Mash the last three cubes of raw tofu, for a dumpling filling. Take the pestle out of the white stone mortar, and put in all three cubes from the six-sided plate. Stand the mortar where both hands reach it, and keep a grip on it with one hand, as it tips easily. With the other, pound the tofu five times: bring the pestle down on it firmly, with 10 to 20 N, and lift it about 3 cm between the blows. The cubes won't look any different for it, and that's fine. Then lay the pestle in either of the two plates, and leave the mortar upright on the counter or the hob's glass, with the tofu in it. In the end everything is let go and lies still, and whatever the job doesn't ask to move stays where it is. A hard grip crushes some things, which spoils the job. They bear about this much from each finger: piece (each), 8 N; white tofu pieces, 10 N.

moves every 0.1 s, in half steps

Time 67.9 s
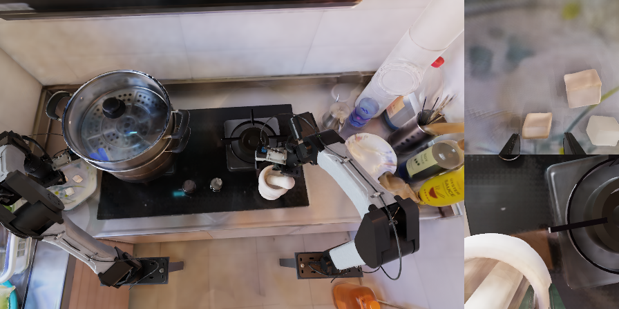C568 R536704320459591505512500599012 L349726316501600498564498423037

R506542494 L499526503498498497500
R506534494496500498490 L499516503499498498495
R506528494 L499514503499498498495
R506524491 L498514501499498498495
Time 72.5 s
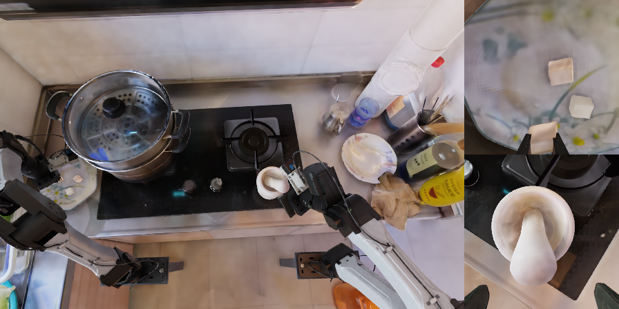C568 R545696300469586541580500561089 L352716313495600504563506422017

R472536505498476504483 L542462404497516499500
R475530510501486504483 L556460383497520499500
R482520512502492503475 L577462381497526502500
R486514512502496503483 L589464385498532504500
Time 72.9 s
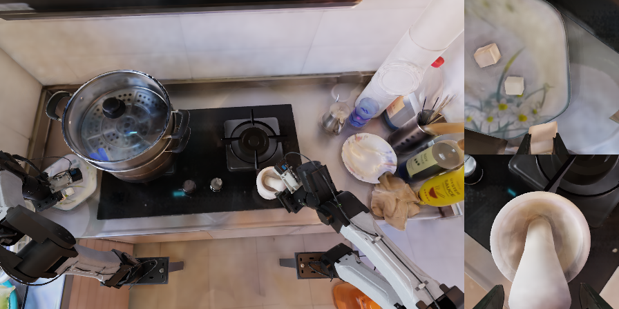C568 R542701303466585540576500565061 L364709294496600503555505416017

R488506508502498503479 L605472405502536506500
R491504504499498503486 L612476420503536508500
R494504502499498503486 L625480452504538507500
R494502502499498503492 L635482479506542506500
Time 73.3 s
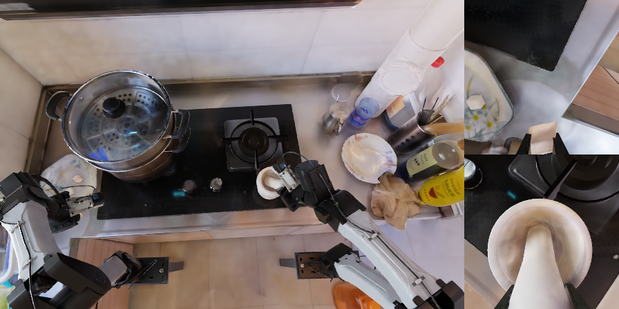C568 R541702304465584541575500566038 L385704281493599507536509407017

R496500501499498503490 L648486504506546501500
R497496499499498503493 L657486515502544496500
R500490493503498505493 L659484521502536492500
R504482488507498507493 L660480520501526490500
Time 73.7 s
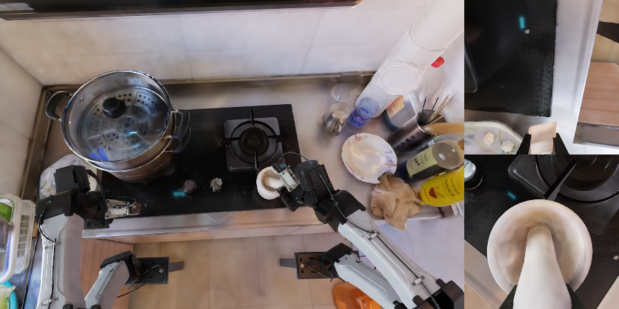C568 R541702304464584541575500566034 L413701284497599512502512401017

R508446487519500514489 L658472517501510487500
R511412491527500518489 L656462518502498484500
R513374501527502518489 L655448523505482482500
R514352510520502515490 L657448522504470481500
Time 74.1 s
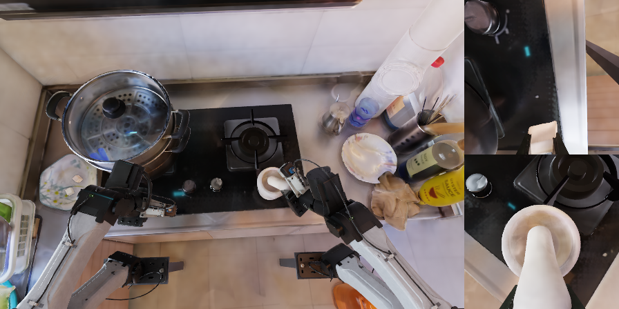C568 R543692301461578548576498565034 L440696286505599512489513401017

R537348526515508512490 L658450519500456476500
R559358530508512509490 L657450522499446474500
R576406526499516506490 L660456527497440473500
R577434525494514506490 L664462532495436472500
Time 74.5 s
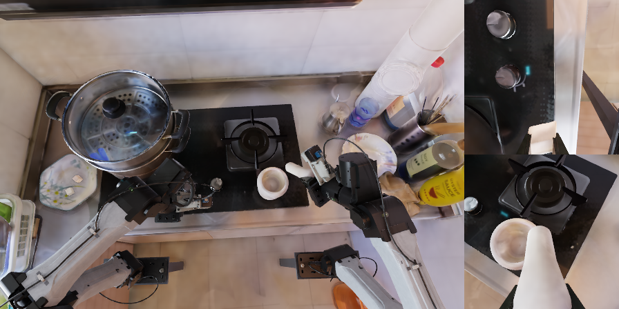C568 R556675305466578553584500554034 L467689288514598513505513401017

R564464520489520509490 L664478537494438473500
R551474519489526512490 L665486541493440476500
R552480528486546514490 L666500550493448476500
R563476537487566516490 L668510556494454477500
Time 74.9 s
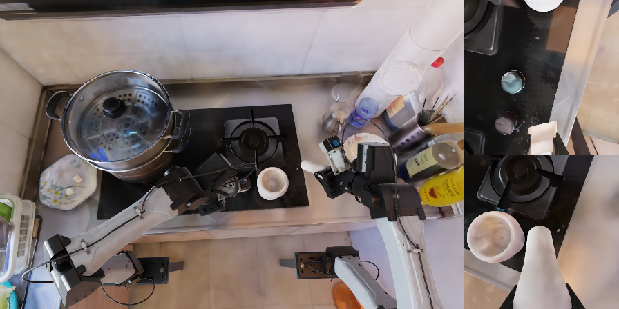C568 R566677308473584547592508538034 L494689294523596515529508405017

R577478547484584516490 L664516558495460479500
R590482548480596513490 L667518559497466478500
R594484547482602512490 L649514554498470479500
R596484546482604509490 L631510547499474481500
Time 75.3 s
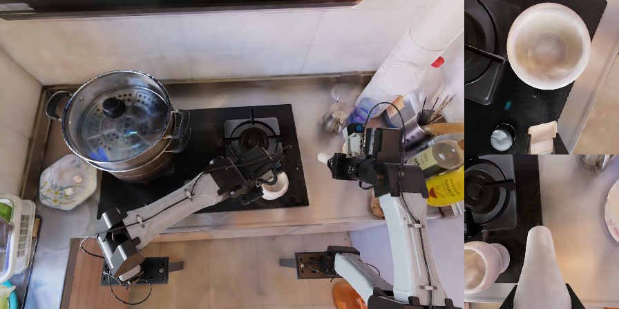C568 R576678315487589544599515499034 L517693301530594517541504409017

R585484530485598510490 L596504535499476484500
R574484517488590508490 L571502527498480487500
R551478507498564504490 L543500517500484493500
R534472508506540501490 L529500514501490494500
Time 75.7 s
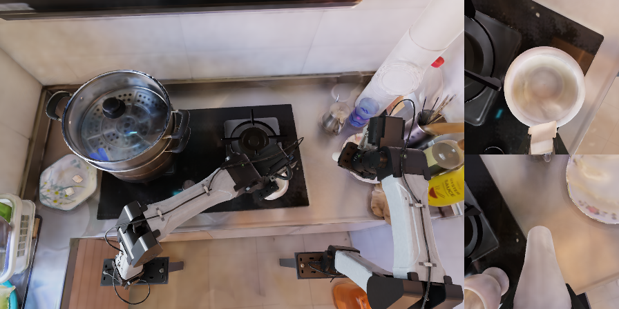C568 R586680318501593536588516455034 L528694305534592519549500413017

R523472506507522500490 L521502510501492497500
R519472507506514498490 L518502509502494499500
R516472506506510498490 L518504509
R516472506506508498490 L516506509
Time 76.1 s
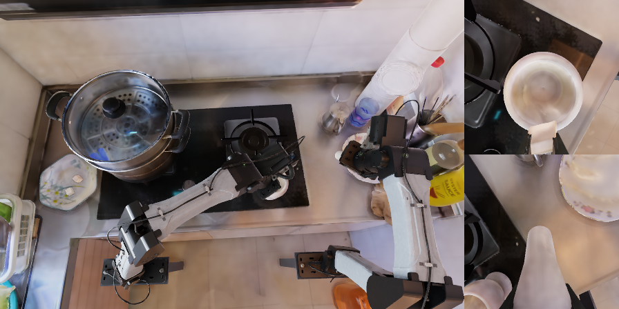C568 R588678318503593537585517450034 L530693305535592519550499414017

R512480504506506498490 L512506507
R507490503 L506502506
R503494501 L503498505
R502494499 L501498504
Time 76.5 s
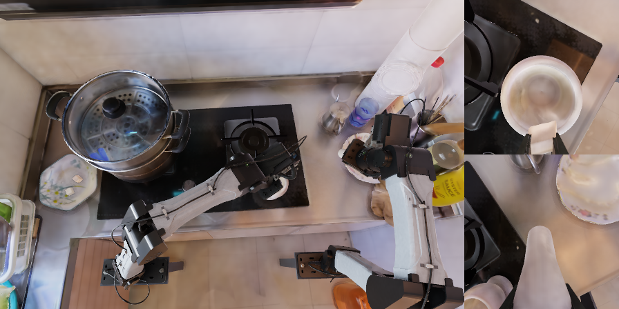C568 R589677319505592538584517449034 L531694306534592519551499414017

hold
hold
hold
hold
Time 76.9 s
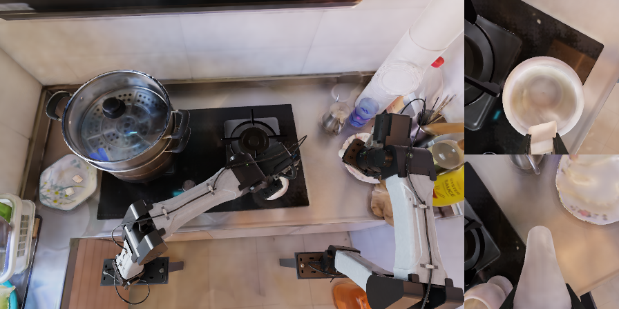C568 R589677319505592538584517449034 L531694306534592520551500414017

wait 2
L504508502
L511518505498500501500
L522540512498502504500
L533556517496502505500
L536568517496502508500
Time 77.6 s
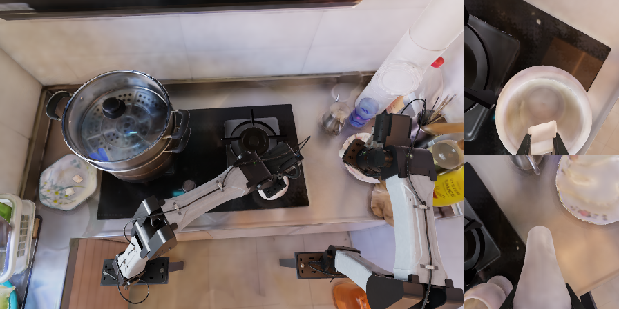C568 R589676318505592538584517449034 L535701308532593519551500414017

L536570517494502509500
L527562515494502506500
L518558509494500506500
L511540505496500505500
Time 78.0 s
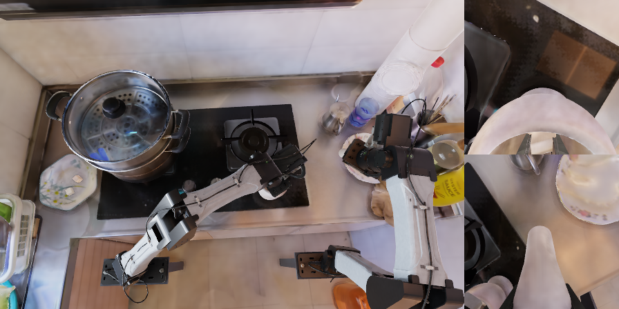C568 R589676318505592539584517449034 L539712310527595516551500414017

L508524504
L504508502
L503498501
L502500499500500500511
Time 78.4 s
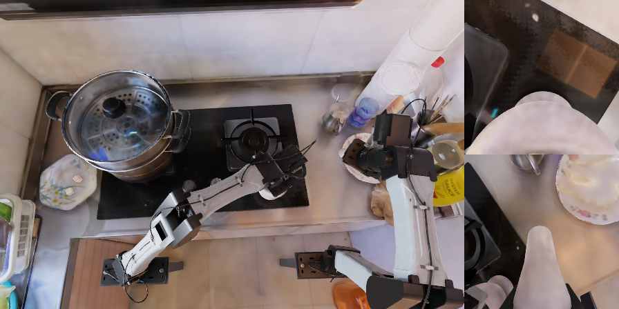C568 R589676318505592539584517449034 L540714311527595516551500414020

L502502499498500501511
L499506498498500501505
L499506498
L496506498
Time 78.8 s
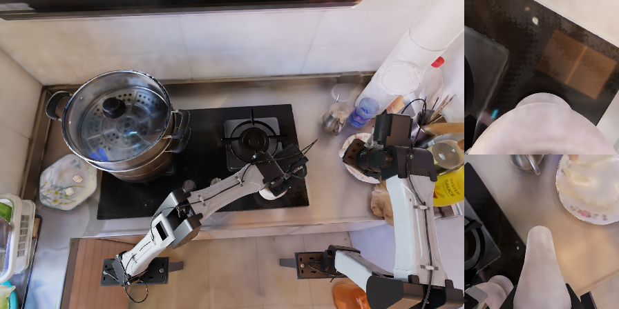C568 R589676318505592539584517449034 L540714311527595516551500414027

L496506498
L496506498
L496506498
L496506498
L496506498
L496506498
L496506498
L498506497
L496506498
L496506498
L493494497
L489482495500500500500
L482448491503500493500
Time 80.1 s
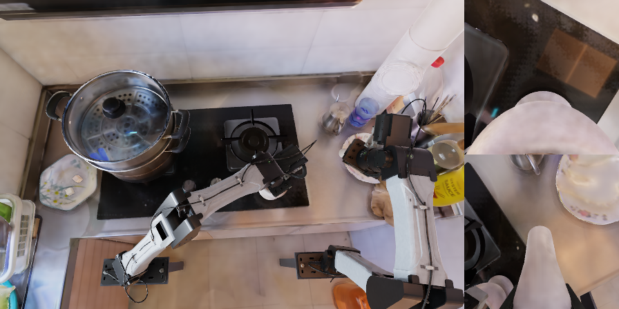C568 R589676318505592539584517449034 L539714311526595515551500414027

L477414487507500488500
L465372480512502482500
L461332478517502474500
L439326471517502474500
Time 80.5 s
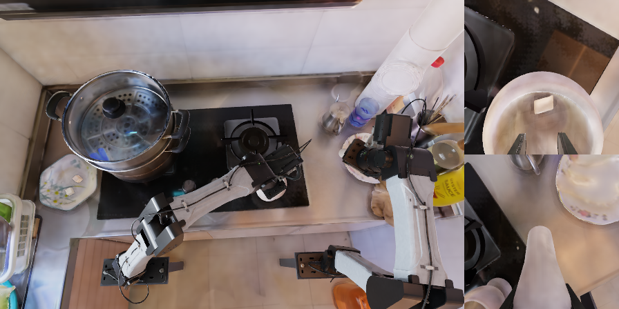C568 R589676318505592539584517449034 L533701307530594518551500414027

L421342464514502478500
L384392457509502492500
L362430456504504502500
L342462462502506511500
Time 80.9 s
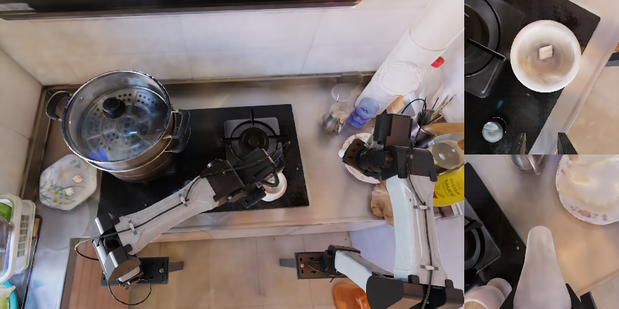C568 R589676318505592539584517449034 L515687298531593519551501414027

L333474470506508513500
L330482472507514514500
L328488473507518514500
L327498479508522516500
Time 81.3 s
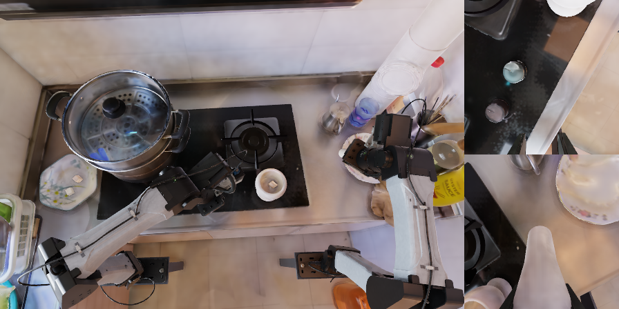C568 R589676318505592539584517449034 L485687292521596517549505413027

L325508480508526519500
L327518479505532521500
L327524479506536523500
L329530478503536522505
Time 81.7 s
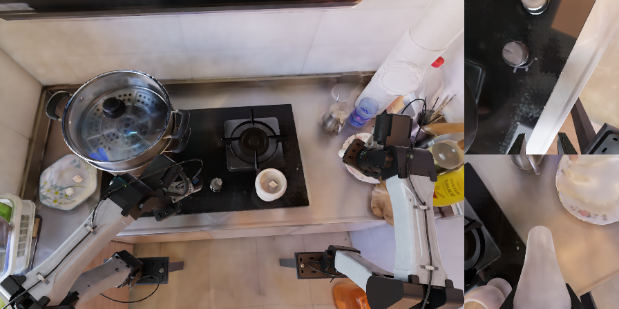C568 R589676318505592539584517449034 L458691290511598515543509410027

L329532478500536522505
L331534474496530519500
L335536469492526517500
L339530461493518514500
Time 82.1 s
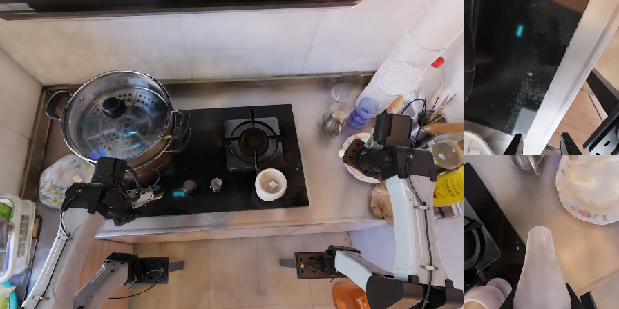C568 R589676318505592539584517449034 L424699285500600508541507409032

L343526456493514512500
L347518458494510509500
L347512463496506508500
L344512487496510505500
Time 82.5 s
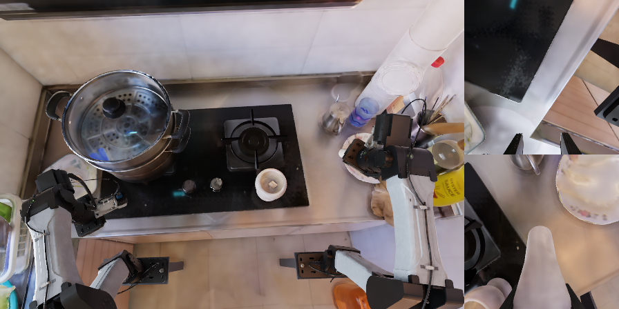C568 R589676318505592539584517449034 L398704277499600500550501413032

L341506508499514506500
L336500543503518508505
L336500564506516508505
L356504590507510510500
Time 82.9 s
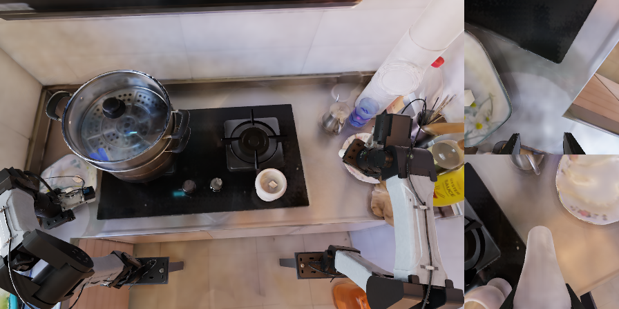C568 R589676318505592539584517449034 L375708282500600498548499412036

L377508604508504509500
L418512601509496511500
L445514594511488509500
L469508576512482511500
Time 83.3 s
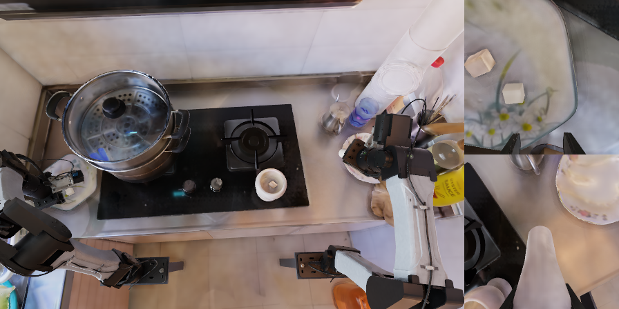C568 R589676318505592539584517449034 L360715299498600500549501413036

L468502563516478513500
L475490538514482510500
L482484524510488508500
L488480518507494507500
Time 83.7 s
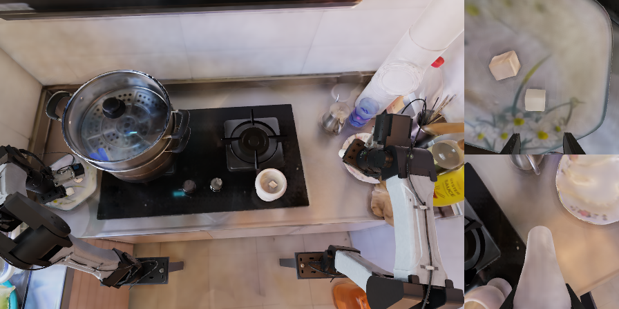C568 R589676318505592539584517449034 L358717303495600503556505417036

L488480518507498507500
L487480516506498506500
L487480516506500506500
L487484513506500506500
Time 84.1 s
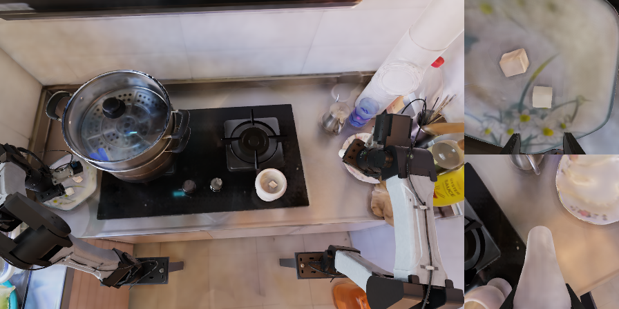C568 R589676318505592539584517449034 L357715304493600505557508418036

L496492508
L498494504
L499494503
L499494503
L498494501
L500496500
L500496500
L500496500
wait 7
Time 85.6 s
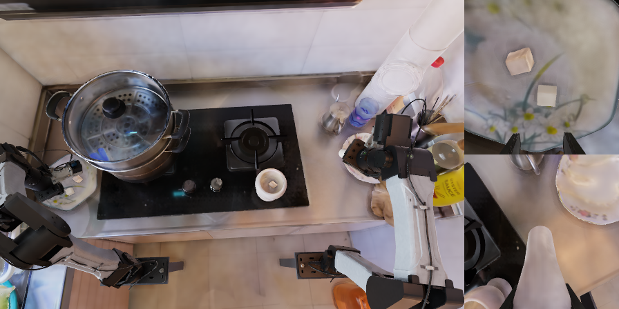C568 R589676318505592539584517449034 L356715305492600506557509418037

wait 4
L500510500498500497500
L500520500497500495500
L500542500492502491500
L500562500488504486500
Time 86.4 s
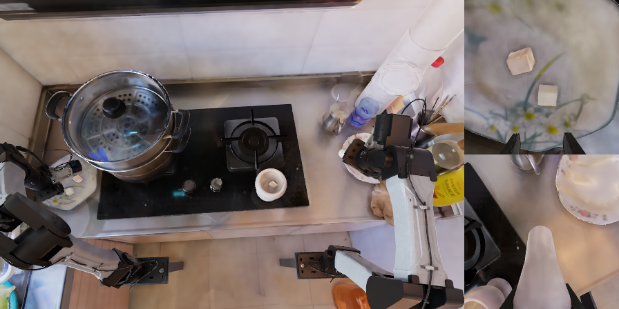C568 R589676318505592539584517449034 L356715305492600506557509418037

L502576499486504483500
L502578499486504483500
L500560500489504488500
L500546500492502491500
